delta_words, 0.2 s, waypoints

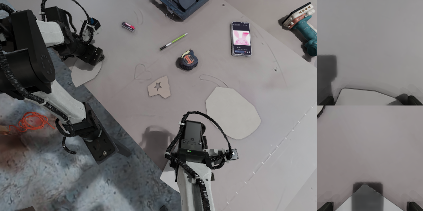R 151 684 40, 45 89 7, 13 1 -99, 84. L -257 684 448, 24 89 39, 84 2 -55, 80. Camera 699, 0 95 31, 100 0 0

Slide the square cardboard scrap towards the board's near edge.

R left 30 down 3 near 17 tipnear 1 cw 3 tipleft 4 close 1 L left 3 down 1 near 25 tipnear 4 cw 2 tipleft 1
